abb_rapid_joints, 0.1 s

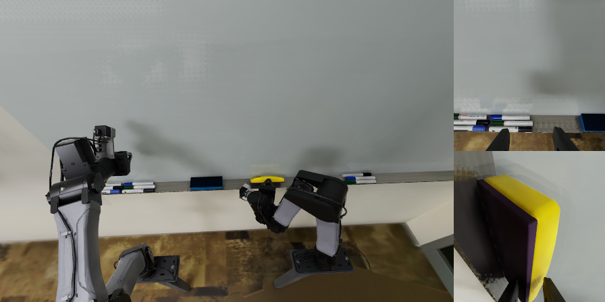R joints 51 111 24 54 66 -65, 306 -167 47, 92 -31 -24, 26 3 96, 25. L joints 18 52 65 -47 16 9, 279 360 309, 84 0 -55, 1 -100 1, 41. Camera -127 35 811, 63 -3 -77, -4 -100 0
T_ROB_R: MoveAbsJ [51.3,111.0,23.9,54.1,65.9,-65.5], vmax, fine, tool0;
T_ROB_R: g_MoveTo 25.0;
T_ROB_L: MoveAbsJ [18.0,52.0,64.8,-47.0,15.8,9.3], vmax, fine, tool0;
T_ROB_L: g_MoveTo 40.7;

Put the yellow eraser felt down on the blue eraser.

T_ROB_R: MoveAbsJ [51.5,110.5,23.7,51.5,65.3,-64.5], vmax, fine, tool0;
T_ROB_R: g_MoveTo 24.8;
T_ROB_L: g_MoveTo 40.6;
